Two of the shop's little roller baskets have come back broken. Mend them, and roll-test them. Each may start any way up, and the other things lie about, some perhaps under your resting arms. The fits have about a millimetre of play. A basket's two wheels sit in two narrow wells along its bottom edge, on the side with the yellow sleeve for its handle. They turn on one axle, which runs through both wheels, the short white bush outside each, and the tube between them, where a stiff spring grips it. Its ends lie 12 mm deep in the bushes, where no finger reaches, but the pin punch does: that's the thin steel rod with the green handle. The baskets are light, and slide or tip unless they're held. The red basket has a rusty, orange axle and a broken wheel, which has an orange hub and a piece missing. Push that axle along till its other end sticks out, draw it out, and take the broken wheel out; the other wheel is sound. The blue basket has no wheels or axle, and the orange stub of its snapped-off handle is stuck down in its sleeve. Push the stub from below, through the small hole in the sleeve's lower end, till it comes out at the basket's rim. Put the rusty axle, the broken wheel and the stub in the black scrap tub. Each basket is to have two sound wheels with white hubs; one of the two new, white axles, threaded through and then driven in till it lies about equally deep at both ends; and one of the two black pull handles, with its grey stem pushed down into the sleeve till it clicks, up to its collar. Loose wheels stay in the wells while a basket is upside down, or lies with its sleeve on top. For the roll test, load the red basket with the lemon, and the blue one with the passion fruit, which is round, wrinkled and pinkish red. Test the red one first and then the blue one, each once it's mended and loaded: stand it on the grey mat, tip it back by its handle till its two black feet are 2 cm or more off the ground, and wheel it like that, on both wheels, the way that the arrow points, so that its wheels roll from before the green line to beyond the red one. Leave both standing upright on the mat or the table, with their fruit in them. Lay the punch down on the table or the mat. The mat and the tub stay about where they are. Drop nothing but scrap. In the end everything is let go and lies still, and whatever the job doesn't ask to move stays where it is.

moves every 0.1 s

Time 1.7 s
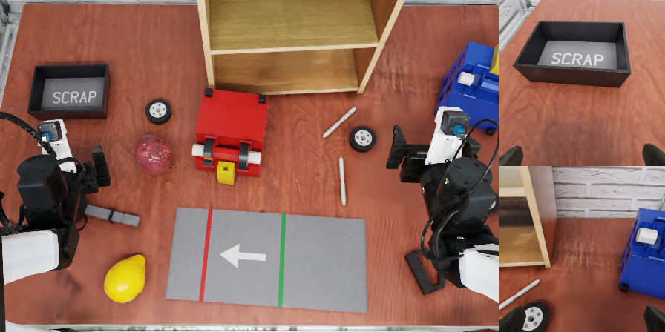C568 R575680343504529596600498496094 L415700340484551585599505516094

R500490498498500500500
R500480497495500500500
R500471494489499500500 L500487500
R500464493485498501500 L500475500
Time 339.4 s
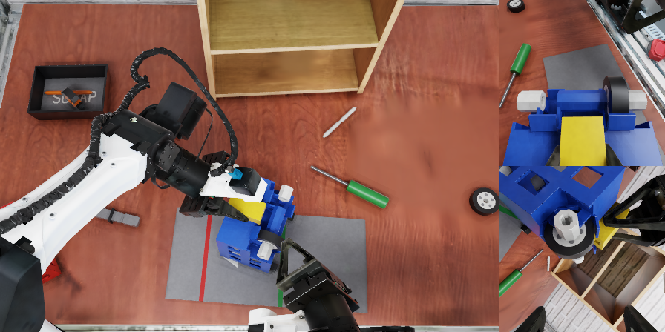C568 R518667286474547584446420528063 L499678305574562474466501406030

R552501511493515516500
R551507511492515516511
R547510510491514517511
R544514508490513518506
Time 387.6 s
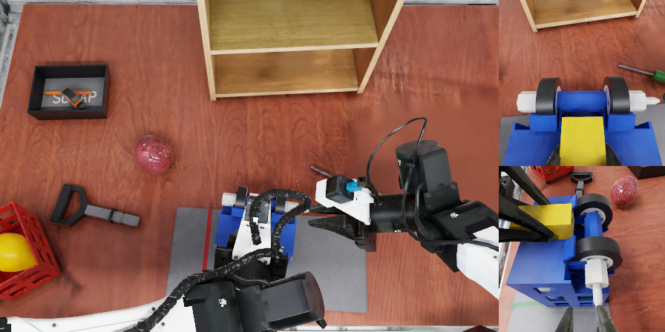C568 R524680303414551511516505599019 L501678297511561578599500486030

R515492506504503497500 L507500499
R511494500502501497500 L507500499
R509496498 L507500499
R509496499 L507500499
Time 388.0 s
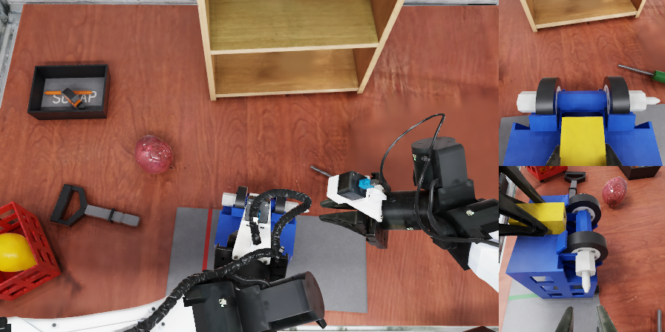C568 R528677304416552514518502598019 L501678297511561578599500486030

R508496499 L507500499
R508495498 L507500499
R505495498 L507500499
R503496498 L507500499
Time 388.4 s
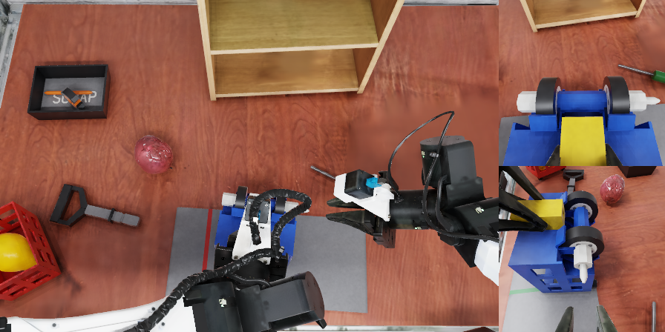C568 R530676304416553515518502598019 L501678297511561578599500486030

R500498498 L507500499
L507500499
L507500499
L507500499
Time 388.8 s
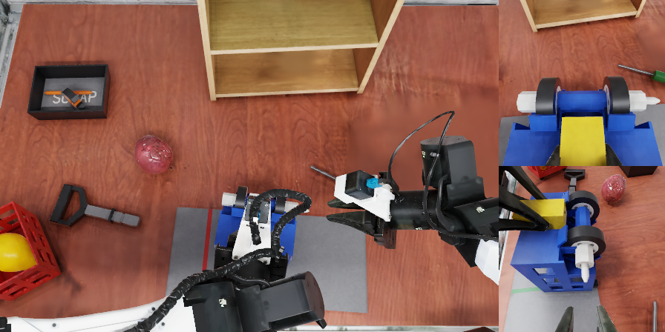C568 R530676304416553514518502598019 L501678297511561578599500486030

L507500499
L507500499
L507500499
L507500499
L507500499
L507500499
L507500499
L507500499
R497505501 L505500499
R494509502500499500505 L504500499500502501490
R493513503501499500505 L503501499
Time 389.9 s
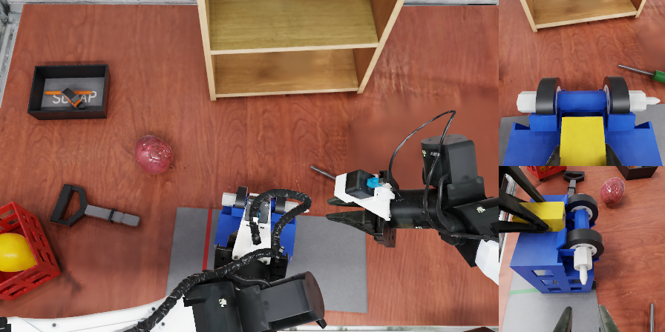C568 R530675304416552515517500598022 L501678297511561578599500486030

R492517502 L502501499
R493520500498499500500 L502501499500501501490
R494521499497500499500 L501501499
R495521499496500499500 L500501499
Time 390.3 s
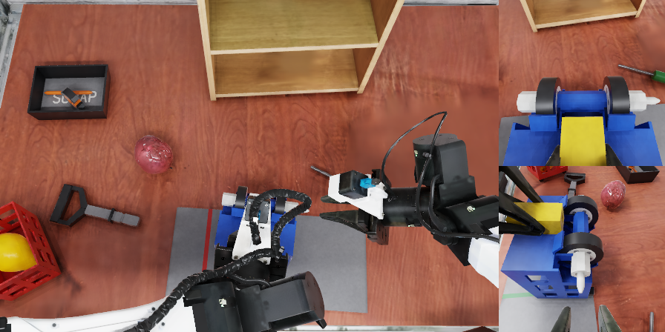C568 R527677305415551514515498599023 L501678297511561578599500486030

R494521499496500499500 L499501499
R496520498496500499500
R497518497496501498500
R499516497497501498500
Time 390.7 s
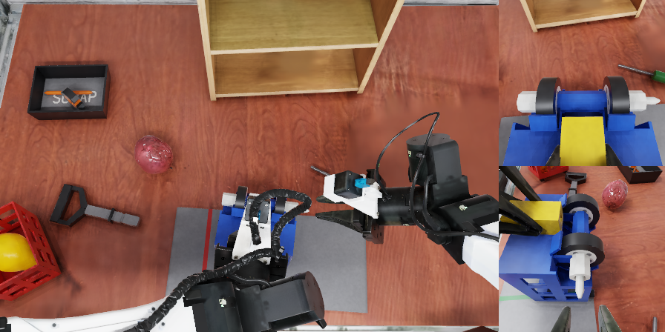C568 R526679306415550513514498599023 L501678297511561578599500486030

R500515496497501498500
R501516496496501498500
R501516496496501498500
R500513497496501498500
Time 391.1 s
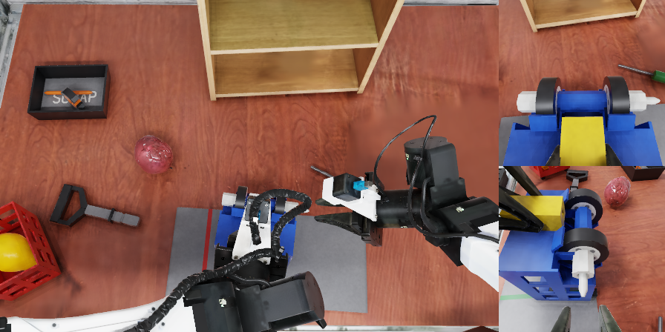C568 R526681305415551512514500599023 L501678297511561578599500486030

R500508499
R500504501
R501502501
R501502501
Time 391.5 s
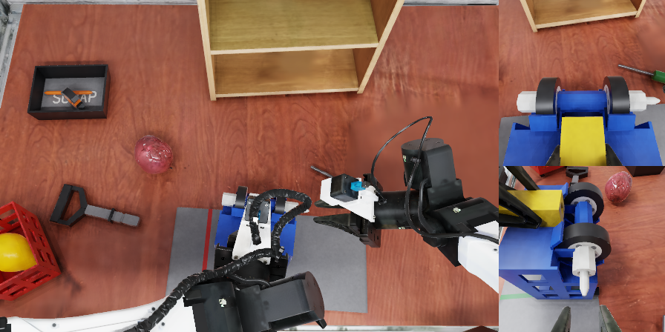C568 R526682305415552512515501599023 L501678297511561578599500486030

hold
hold
hold
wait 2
R497500500500500500495
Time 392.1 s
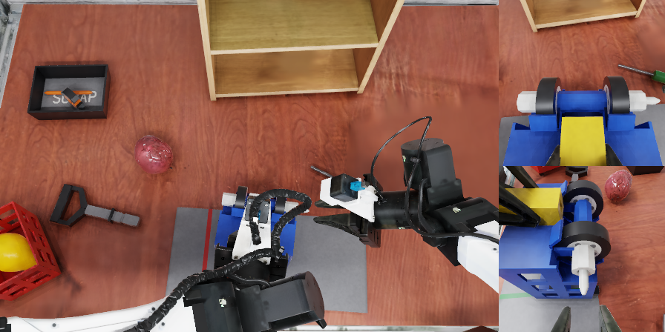C568 R526682305416552512515501599022 L501678297511561578599500486030

R494499500500500500495
R492499500
R491499501
R493499502
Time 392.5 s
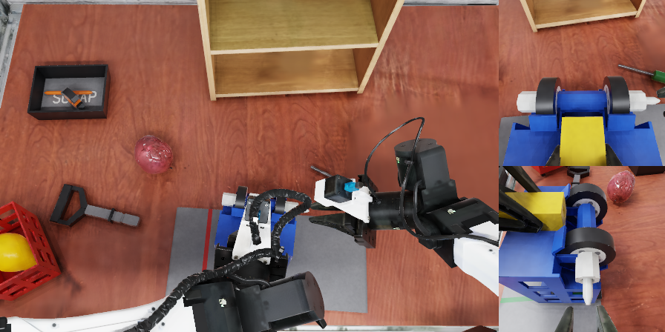C568 R524682305416552512515501599019 L501678297511561578599500486030

R495499502
R496499503
R498499502
R498499502
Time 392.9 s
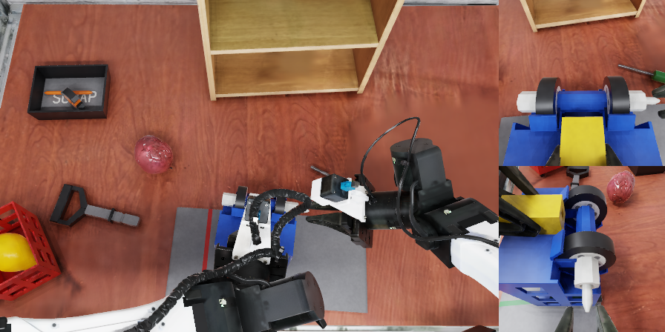C568 R523683305416552512515502599019 L501678297511561578599500486030

R499498501
R499498501
R499498501
R499499501
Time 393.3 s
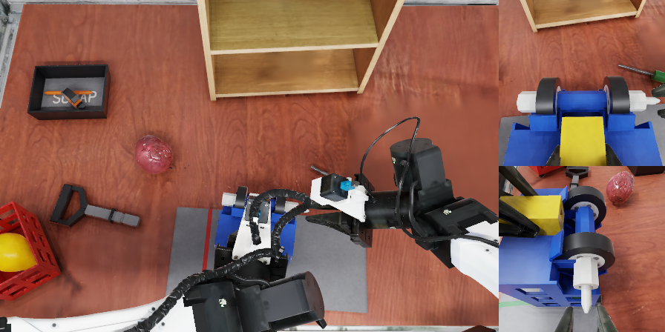C568 R523683305416552512515502599019 L501678297511561578599500486030

hold
hold
hold
hold
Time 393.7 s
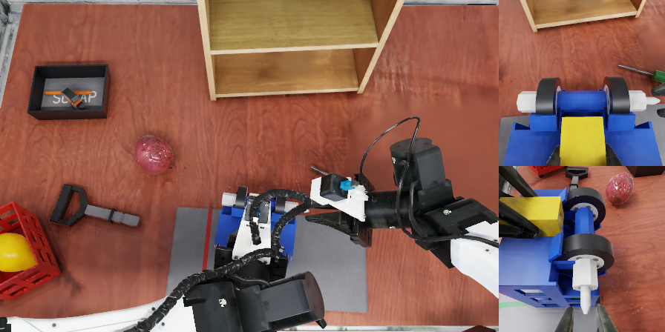C568 R523682305416552513515501599019 L501678297511561578599500486030

R500499500500500500486 L499502499
R500500500500500500486 L499503499
R500500500500500500495 L499504499
L499505499
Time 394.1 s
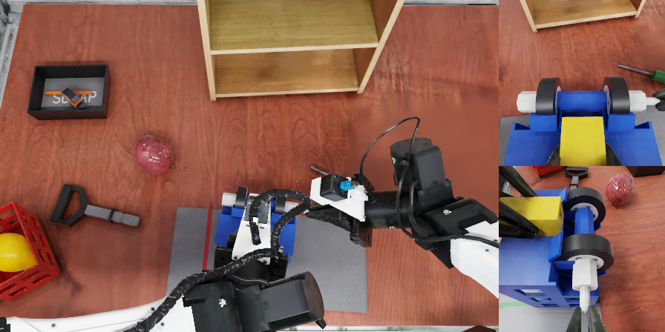C568 R523682305416552513515501599007 L501678297511561578599500486030

R500500503500501500500 L499505499
R500500506500503500500 L499505500
R492499505500501501500 L503504498499501499490
R483497504501500501500 L507503497499501498490
R482498504 L507503497
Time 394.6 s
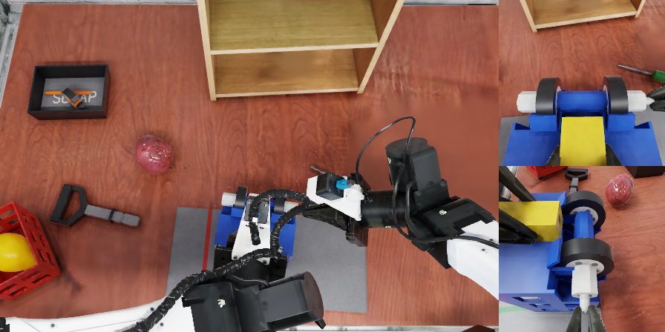C568 R520682306415552513516501599007 L501678297511561578599500486030

R484499503501499500500 L507503498
R490499502 L506503498
R492500501 L506504498
R502499500499500499507 L508504498499502498490
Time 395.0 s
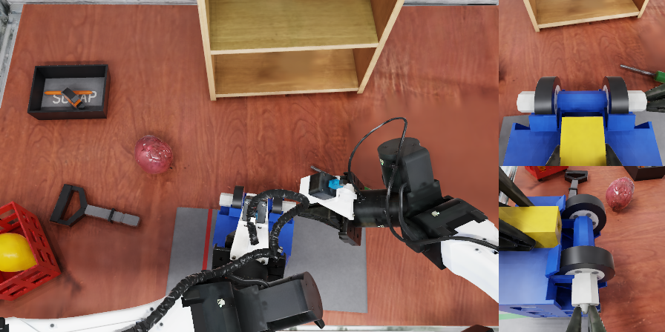C568 R519682306415552513516501599007 L500678297510561578599500487030

R510498498499500499507 L508504498499502498490
R514498497499500499506 L508504497499503498490
R515496497 L508504497499503498490
R511493498501499501487 L508504498499503498490
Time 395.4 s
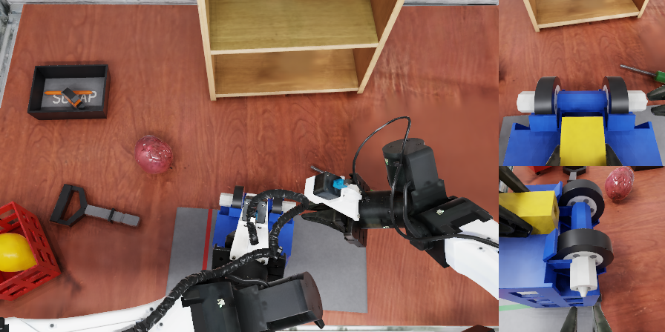C568 R522684306417554513517503598008 L500678297510561578599500487030

R505492497502497502486 L508504498499502498490
R502492496502497502500 L509504497499502498490
R501491497502497502500 L509504497499503498490
R501491498501498502500 L508504498499503498490
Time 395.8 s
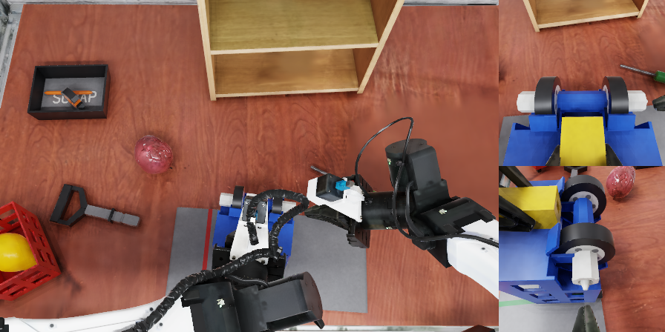C568 R522684305417555512516503599000 L500678297510561578599500487030

R501491499501498503500 L508504498499502498490
R496490501502499503500 L508504497499502498490
R492491502502499502500 L509504497499502498490
R488493503 L508504498499502498490
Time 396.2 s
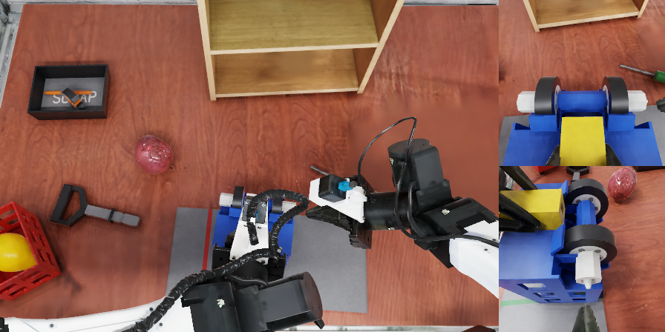C568 R522683304416554511515503599000 L500678297510561578599500487030

R486494505 L508504498499502498490
R485495506 L508504498499502498490
R486497508 L508504498499502498490
R490500508 L505503499499502500490
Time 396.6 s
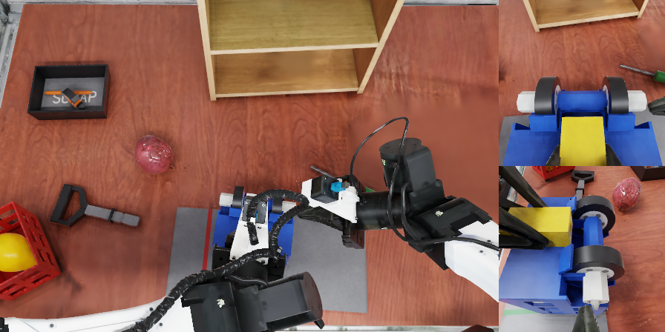C568 R519681304415552510513502599000 L500678297510561578599500487030

R494501509 L501502500500501501490
R503502507501503499514 L501502499
R510502506501503499514 L502501499
R515498505501502499517 L503501499
